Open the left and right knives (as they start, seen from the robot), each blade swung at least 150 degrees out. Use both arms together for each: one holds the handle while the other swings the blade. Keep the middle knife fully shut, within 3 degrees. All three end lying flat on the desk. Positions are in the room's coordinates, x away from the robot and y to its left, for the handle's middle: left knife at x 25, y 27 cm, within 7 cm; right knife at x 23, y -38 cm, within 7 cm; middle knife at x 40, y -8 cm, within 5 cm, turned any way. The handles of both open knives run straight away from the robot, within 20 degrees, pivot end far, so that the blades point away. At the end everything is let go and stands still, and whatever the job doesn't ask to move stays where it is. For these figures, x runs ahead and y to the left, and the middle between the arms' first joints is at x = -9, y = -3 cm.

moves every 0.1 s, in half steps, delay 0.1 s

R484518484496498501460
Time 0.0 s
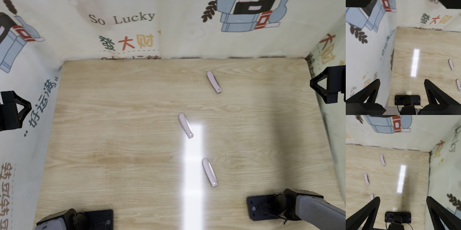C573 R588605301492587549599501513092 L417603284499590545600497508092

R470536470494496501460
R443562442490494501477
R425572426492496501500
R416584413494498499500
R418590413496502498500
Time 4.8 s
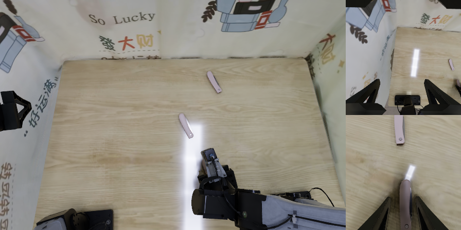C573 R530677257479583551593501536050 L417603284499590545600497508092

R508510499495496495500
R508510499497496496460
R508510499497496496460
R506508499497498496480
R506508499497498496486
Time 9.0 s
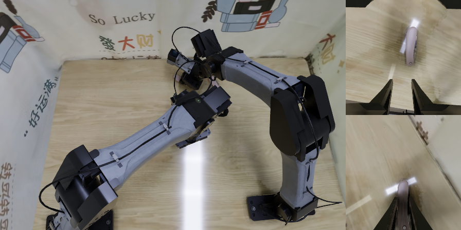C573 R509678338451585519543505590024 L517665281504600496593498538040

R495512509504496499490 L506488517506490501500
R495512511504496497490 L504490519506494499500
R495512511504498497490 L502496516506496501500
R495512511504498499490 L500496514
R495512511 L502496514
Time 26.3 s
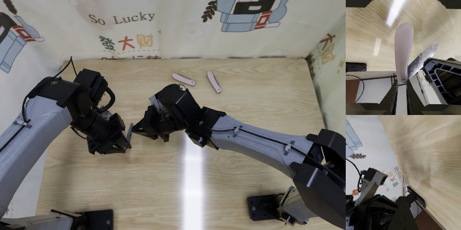C573 R470650282413549497548583470001 L472646270550582470577474558018

R502500502502510496500
hold
hold
hold
hold
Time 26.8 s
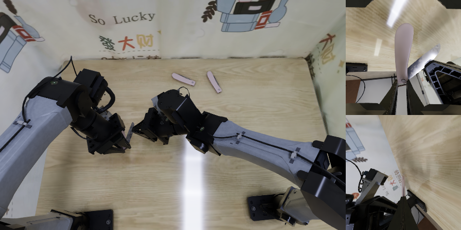C573 R470650282414551503548583470001 L471646270549582470578475558018

L500500500500498500525
L500500500500498500525
L500500498498498500517
R503498506 L501498494
R503498506 L501498494
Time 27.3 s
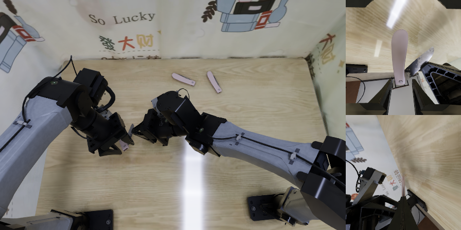C573 R470650281414552503548582469001 L471647271548583472578474557042

R503498506 L501498494
R503498506 L502500496
R501498504
hold
L494484501
L485470506
R502498500502496502500 L482464516511518491500
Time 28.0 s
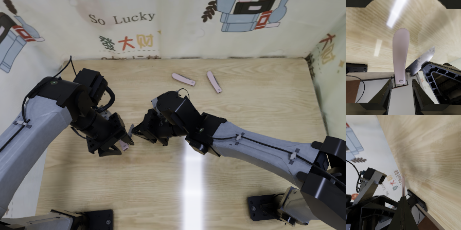C573 R470650281414552503548582469001 L471646270548582471577476559042

R504498497499492504500 L485466524526538485500
R505498495497488506500 L492482519537560481500
R505496493495484507500 L498496516543574477500
R505494489493480509500 L498506512550590474500
R506496485491476511500 L498510512556602471500
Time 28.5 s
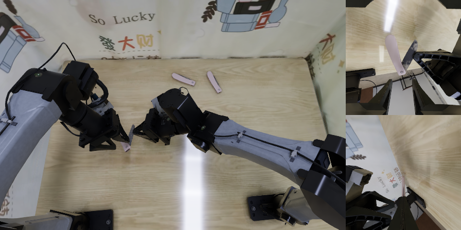C573 R471649280413549497548582470001 L469640272549582472585460533042

R505498480489474511500 L498514512562614470500
R505502478489472511500 L497516510567620468500
R505506476487470510500 L495518507571628467500
R503510476487470510500 L494522503571632467500
R503510476485468510500 L490522497571634467500
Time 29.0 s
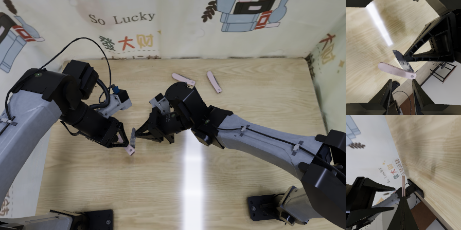C573 R473647277411542481546584472001 L469640271548583472573445459042

R501506476485468510500 L487524490569634468500
R501502480486470512500 L485522488566630470500
R498494484488472513500 L483518488564626470500
R498492486490474513500 L484514486560616471500
R496492487491474511500 L484512486558608473500
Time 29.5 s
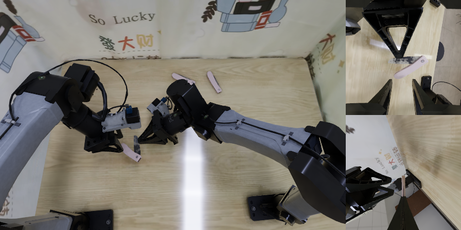C573 R475647272414534463546585472001 L466643268543585470508464407043

R495496491493478511500 L486510486549592478500
R495498493493482509500 L488510486541580481500
R494500499495488507500 L489508491528554489500
R492500503497492506500 L493508493517534494500
R491502507498496504500 L495506495508518497500
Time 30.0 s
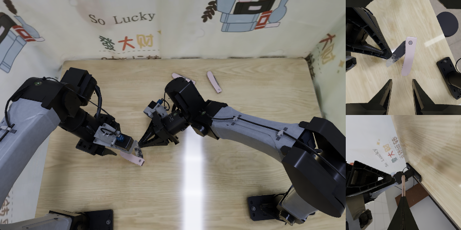C573 R476646269417529453544586474001 L463645266540587473460490409043

R491502509 L495508495504512499500
R491504509 L495508495502508498500
R491504509 L495508495502506498500
R491504507 L496506498
R493500505
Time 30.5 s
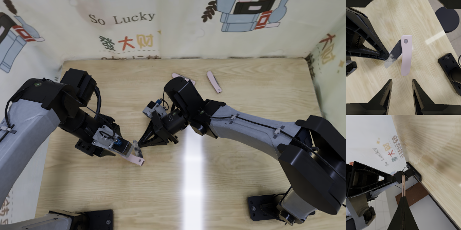C573 R476646269417528451544586473001 L463645266540588472455492411043

R496498503
hold
hold
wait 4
L501506490
L504512482498498502500
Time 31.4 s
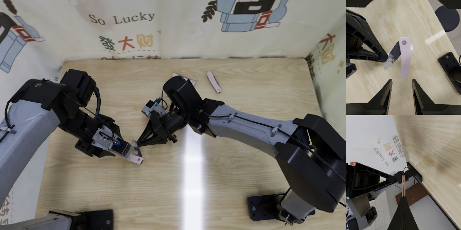C573 R475646270417527451543586474001 L462646266540588473454493411043

L506512483
L509510489
L509508493
L509506495
L509506495
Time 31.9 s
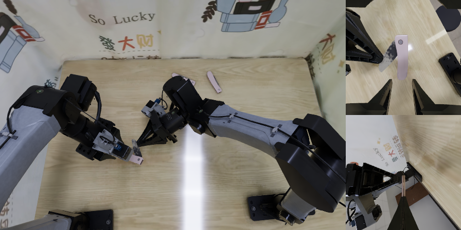C573 R475646270417527451544586473001 L462648264540588473455493411043

L509506495
L509506493
L509504493
L509506493
L509508493
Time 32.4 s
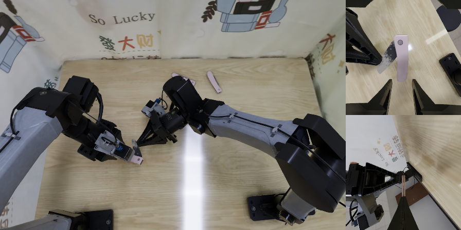C573 R475646270417527451544586473001 L463649264540588473455493411043

L511510493
L511508493
L511508493
L511508493
L511504493
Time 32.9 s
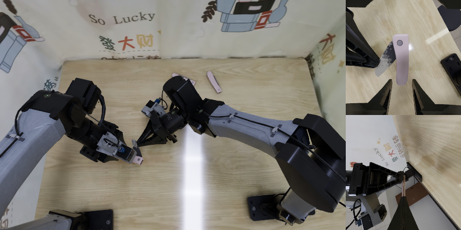C573 R475646270417527451544586473001 L464651263539588473455493411043

L509500495
L506500497
L506500497
L506500497
L506500497
L504498499
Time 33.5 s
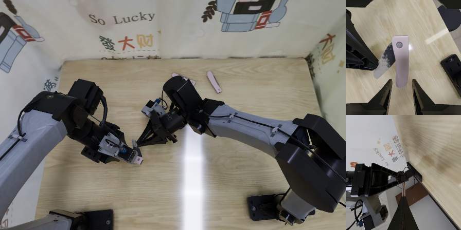C573 R475646270417527451544586473001 L464652263539588473455493411043

hold
hold
hold
L502500500500500498465
L502500500500500498465
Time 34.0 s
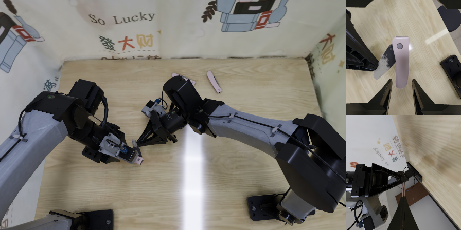C573 R475646270417527451544586473001 L464652262539588473455492411033

L502500500500500498484
L502500498500500498488
L502500498500500498488
L502500498500500498488
R503500508502506496500 L498500500494492499490
R504500517505512493500 L496502501490482501490
R507502527509520489500 L494504501482470502490
R509502537512528483500 L492506503475460503490
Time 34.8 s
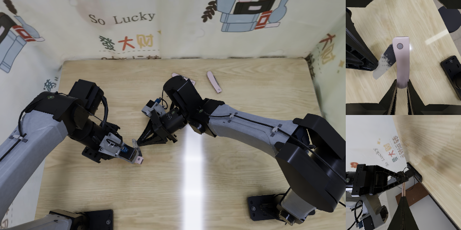C573 R475646271417527452544586473001 L464652262539588473458490410021

R512500546517538480500 L491504507471450504490
R515498552519544476500 L495504507467444504490
R519502555522548473500 L499506508461438503490
R521502555522550471500 L503506506457434503490
R521502555524552469500 L507504505453430504490
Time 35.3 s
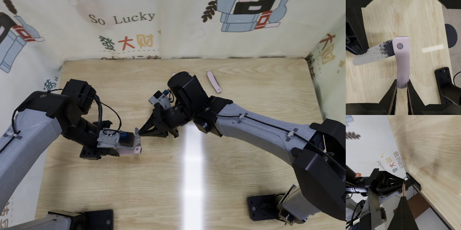C573 R476646279413540472547585475001 L463652264544586473488476404021

R521502553526552469500 L511502505453428504490
R521500555530552472500 L515500510453428504490
R519500553532552472500 L515498510453428504490
R518500551532550472500 L518498514455432502490
R518498547532548474500 L522496517457434503490
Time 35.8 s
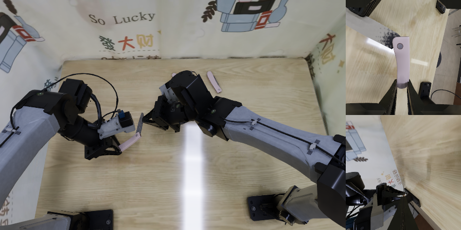C573 R478646290417555503553581476001 L464651266551582473531453417021

R517496542531544478500 L524494519461440503490
R515494540531542480500 L524492521466444502490
R516492534526536483500 L519492523472452500490
R516492530524532485500 L519492525478460501490
R516492520515524490500 L516492520486474500490
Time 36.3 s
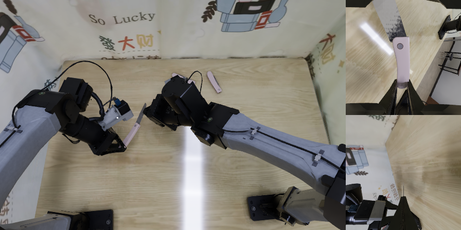C573 R478647297426561528558579480001 L468650269558578476558440445021

R516492514511518493500 L510494517492484499490
R515492510507514495500 L506494517498494500490
R515492508506512497500 L504496515
R513492508504512497500 L504496517
R513492508504512497500 L504496517
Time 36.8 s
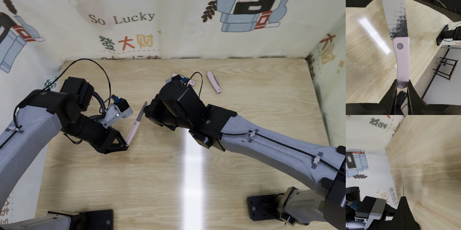C573 R478647298429562534559578480001 L469650270559577477563438454021

R513492508504510497500 L502496514
R512494504502508498500 L501496510
R508496501 L499498506
R504500497
R503504494
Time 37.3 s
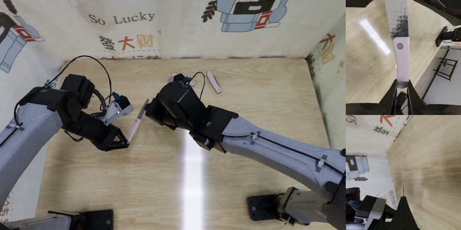C573 R479646299432562539560578481001 L470649271560577477563438453021

R503504494
R503504494
R501504494
R501504496
R499502496
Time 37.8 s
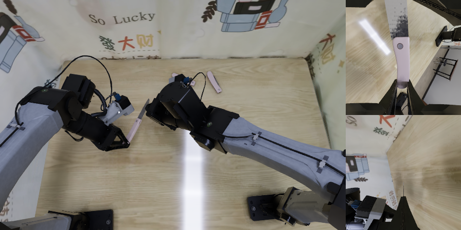C573 R480646299432562540559578480001 L470649271560577477562437453021

R499502496
R499502496
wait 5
R498502498500498500518
R500502500500498500518
R500500500502498498513
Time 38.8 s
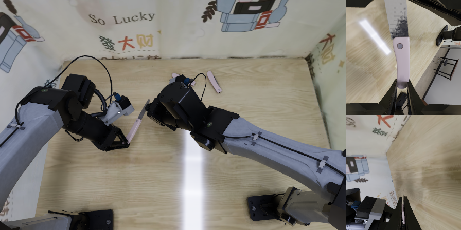C573 R480646299433562539559578477012 L470649271559577477562438453021

R498498500504494499500
R498498500504496499500
R498498500504496499500
R498498500504496499500
hold
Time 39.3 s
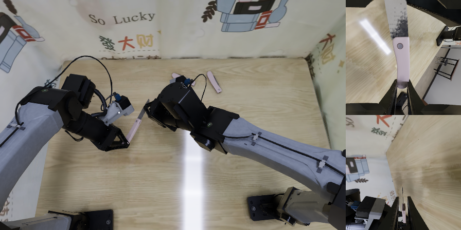C573 R480646299432562539558578476018 L470650271559577477563438452021

R519480490
R539462479
R584458491509494479521
R617464513517488458521
R636494556521476434510 L477510509496490512490
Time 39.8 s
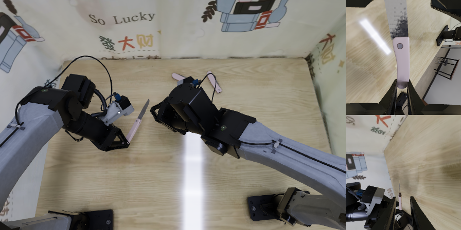C573 R490643295437569536566572478034 L470650271559577477563438452021

R632508587524462420500 L453520520497480524490
R625512607518446420500 L408538539496460548490
R627534611509434416500 L374552553496446566490
R633546610494424423500 L351562560494434580490
R633548610483418429500 L339568560493426586490
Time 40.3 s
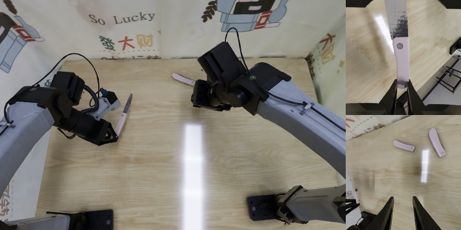C573 R522648307473594522596528498038 L457655278545588487582453467021

R618562602479420447500 L353566550496430578490
R601582592477424461500 L366560539497436570490
R563588558483446476500 L407562520498454550490
R530586534494466485500 L439570502494470533490
R510554517499480492500 L466566486492484519490
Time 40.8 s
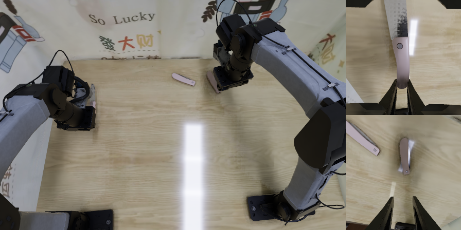C573 R544660321496600500594504534038 L436667291510599500599490500021

R505536507499490494500 L477560473488490513490
R506530501495496493500 L483550474491494511490
R508530501495500493500 L487544478493494509490
R506530503497500494500 L489536476491496507490
R506530503495500493500 L489526476491496507490
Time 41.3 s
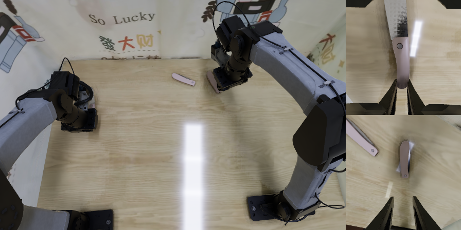C573 R545663323497600501591503540038 L434675291506600500600494505021

R506526501495500493500 L491520477491498507519
R504518501 L491520479493498505519
R502504502 L491520479493498505514
L491520479491498505500
L490514483493498505500
